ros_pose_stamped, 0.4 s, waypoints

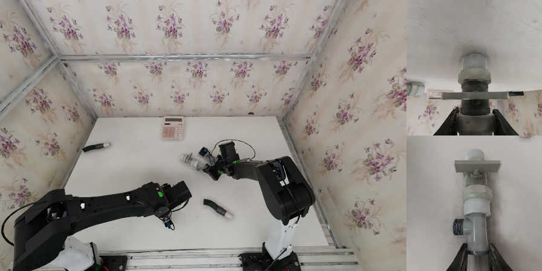R 380 -87 26, 36 60 -71, 85 -53 -2, 25. L 247 114 75, 61 28 -74, -41 91 1, 40. Camera -57 -60 791, 64 -2 -77, -2 -100 1
right_pose: {position: {x: 0.3800, y: -0.0868, z: 0.0264}, orientation: {x: -0.812, y: -0.444, z: -0.328, w: 0.192}}
right_gripper: {position: 0.0246}
left_pose: {position: {x: 0.2468, y: 0.1143, z: 0.0753}, orientation: {x: -0.195, y: 0.913, z: 0.079, w: 0.350}}
left_gripper: {position: 0.0399}

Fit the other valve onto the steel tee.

right_pose: {position: {x: 0.3799, y: -0.0866, z: 0.0261}, orientation: {x: -0.813, y: -0.443, z: -0.326, w: 0.191}}
right_gripper: {position: 0.0000}
left_pose: {position: {x: 0.2483, y: 0.1082, z: 0.1048}, orientation: {x: -0.258, y: 0.906, z: 0.057, w: 0.331}}
left_gripper: {position: 0.0000}
